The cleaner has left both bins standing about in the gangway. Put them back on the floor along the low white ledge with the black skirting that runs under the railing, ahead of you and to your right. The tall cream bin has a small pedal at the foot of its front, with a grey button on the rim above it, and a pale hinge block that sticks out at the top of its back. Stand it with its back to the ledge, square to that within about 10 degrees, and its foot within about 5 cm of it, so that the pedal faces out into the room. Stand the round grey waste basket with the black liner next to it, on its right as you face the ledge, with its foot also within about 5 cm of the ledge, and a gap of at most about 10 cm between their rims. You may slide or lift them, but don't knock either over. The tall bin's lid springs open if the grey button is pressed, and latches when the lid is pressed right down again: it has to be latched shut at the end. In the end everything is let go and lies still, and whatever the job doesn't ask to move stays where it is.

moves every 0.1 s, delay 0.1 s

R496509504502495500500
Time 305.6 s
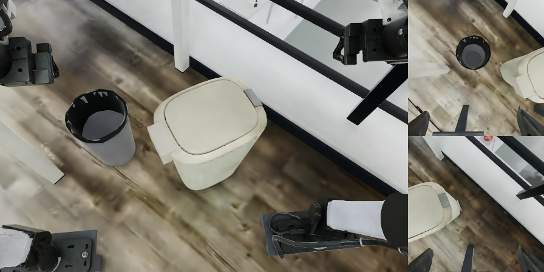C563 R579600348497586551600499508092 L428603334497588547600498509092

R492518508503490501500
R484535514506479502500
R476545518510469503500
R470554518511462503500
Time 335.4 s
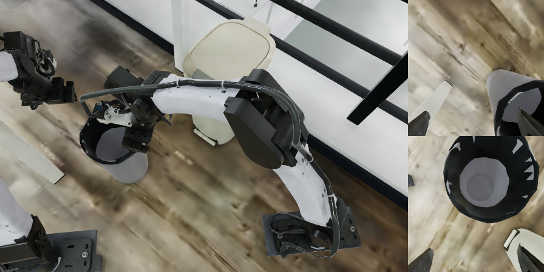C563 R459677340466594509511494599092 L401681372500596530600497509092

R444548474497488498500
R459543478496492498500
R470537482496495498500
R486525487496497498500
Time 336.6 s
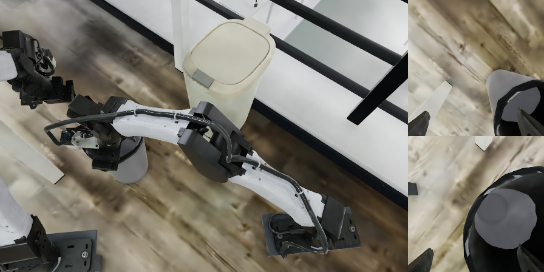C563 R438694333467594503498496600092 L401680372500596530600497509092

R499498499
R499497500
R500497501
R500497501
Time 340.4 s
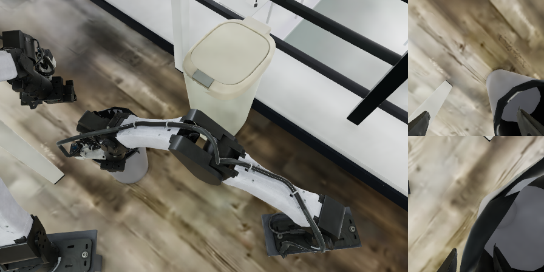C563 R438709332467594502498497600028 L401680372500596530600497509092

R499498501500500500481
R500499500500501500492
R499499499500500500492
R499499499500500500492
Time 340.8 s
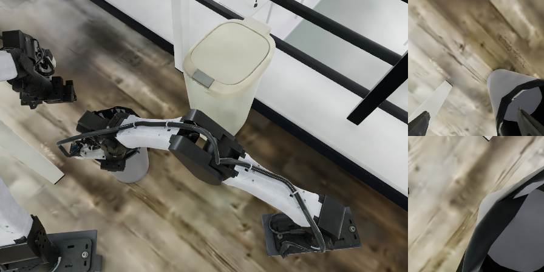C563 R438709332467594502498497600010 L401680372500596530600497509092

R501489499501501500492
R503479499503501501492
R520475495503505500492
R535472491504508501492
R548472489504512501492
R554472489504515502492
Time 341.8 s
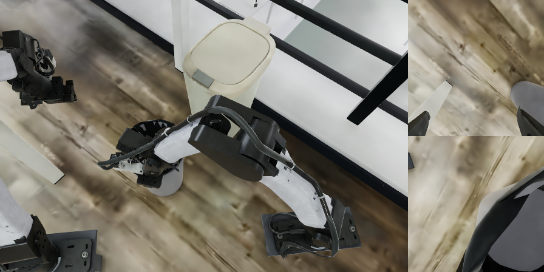C563 R472708319473596506517499599009 L401680372500596530600497509092

R556474500507519505492
R556475502508519505492
R557477505508519504492
R558479507508519504492
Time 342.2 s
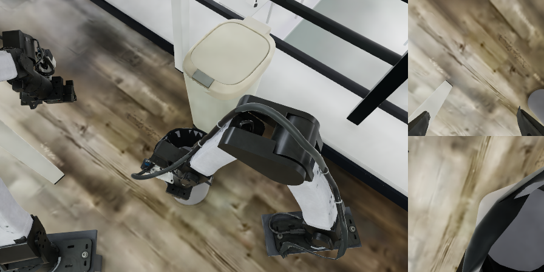C563 R493705313475596510533498595009 L401680372500596530600497509092

R558482512508518504492
R559484515508517503492
R559485520508515502492
R559487523508513502492
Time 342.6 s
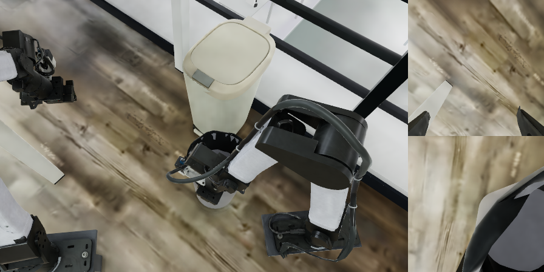C563 R514703312477596515549499587009 L401680372500596530600497509092

R557488529509511502492
R554489531508507502492
R551490534508503501492
R548491536507500501492
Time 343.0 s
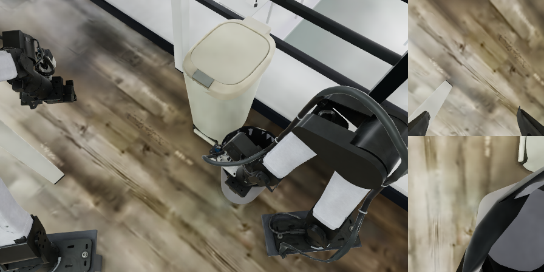C563 R535703320479596520564498577009 L401680372500596530600497509092

R543491540507497501492
R541491542508494501492
R537491546507492501492
R533491552508491500492
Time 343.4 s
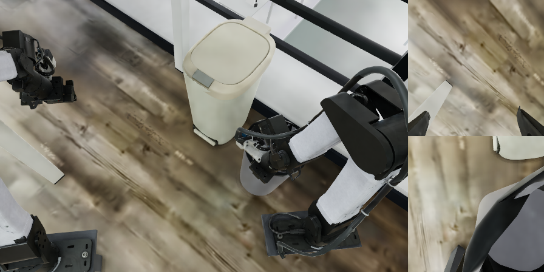C563 R549702329480596521569498573009 L401680372500596530600497509092

R530492555508490500492
R530492555508490500492
R531493555507491500492
R532493555507492500492
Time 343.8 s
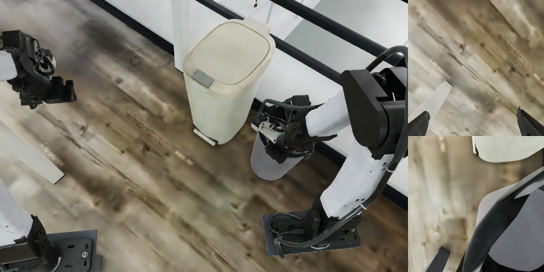C563 R562702345479595521568499574009 L401680372500596530600497509092

R527492549508492500492
R523492543508493499492
R513498529506493500492
R506505519505494500492
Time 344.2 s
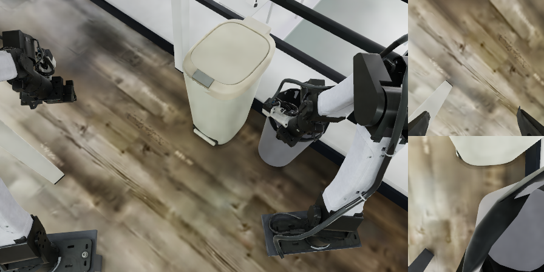C563 R570703357479595522566497575009 L401680372500596530600497509092

R502511511504495501492
R501512511504497501492
R502504513506497501492
R503497515506498500492
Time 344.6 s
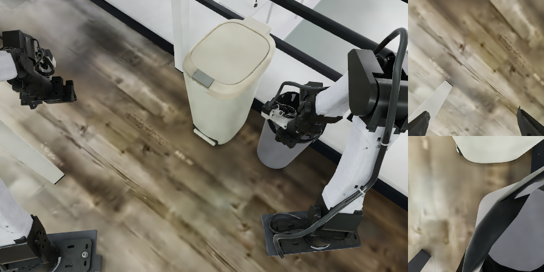C563 R569708356477595520564499577009 L401680372500596530600497509092

R503495512505498500492
R503495512505498500492
R503495511505498500492
R503495511505498500492
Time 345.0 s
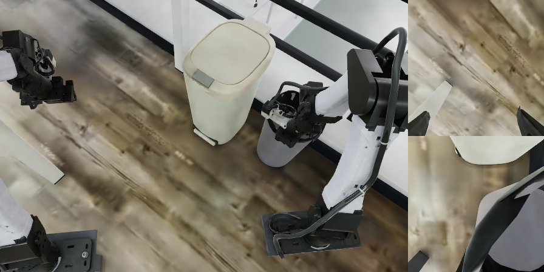C563 R569708357477595521564499577009 L401680372500596530600497509092

R502495511505498500492
R502495509504498500492
R501496507503499500492
R500497504
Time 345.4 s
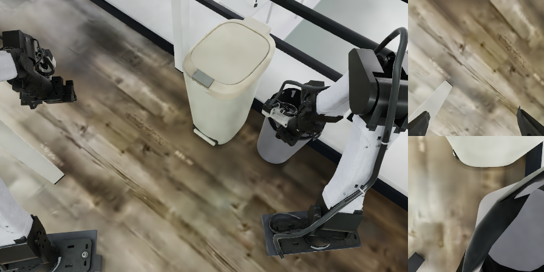C563 R570708359477594523563496578009 L401680372500596530600497509092

R500498502
R500498502
R500498501
R500498501
R500498501
R500498501
R500498501
hold
R500498501
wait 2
R500498500500500500540
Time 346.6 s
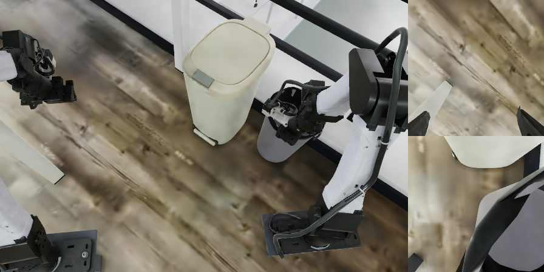C563 R570708359477594524563496578009 L401680372500596530600497509092

R500497500500500500540
R500488498500500500540
R500483493498500501540
R500467491497500501537
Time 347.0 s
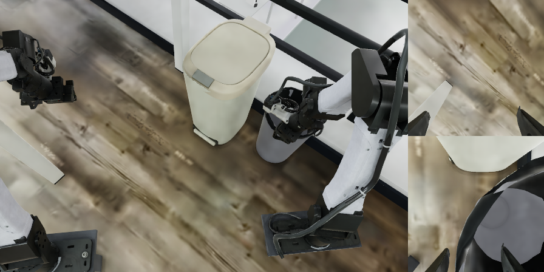C563 R570704361477594527562493578065 L401680372500596530600497509092

R500455492497500501517
R501444495
R503439497
R506439492
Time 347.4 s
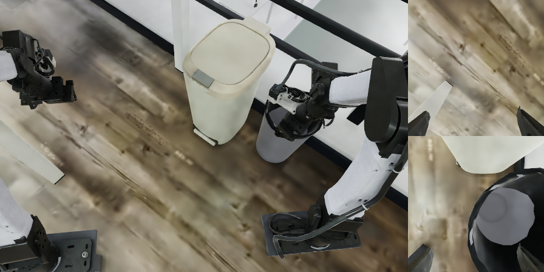C563 R570687359476594525562495578091 L401680372500596530600497509092

R508439489
R507453490
R505466493
R502487493
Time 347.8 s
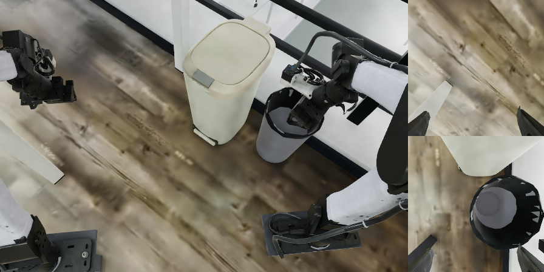C563 R573665357477593527563493578091 L401680372500596530600497509092

R501499493496500500500
R500505494496500500500
R500505495496500501500
R500505495496500500500
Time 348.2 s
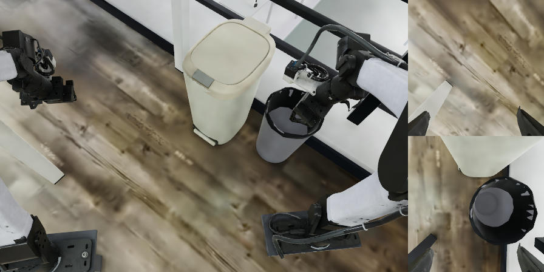C563 R573662357477593528562492578091 L401680372500596530600497509092

R500505495496500500500
R501505496497500500500
R501505497
R501505498
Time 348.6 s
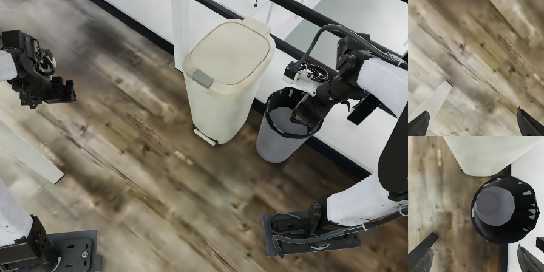C563 R573662356477594526562494578091 L401680372500596530600497509092

R500505498
R500504498
R500503499
R500502499
hold
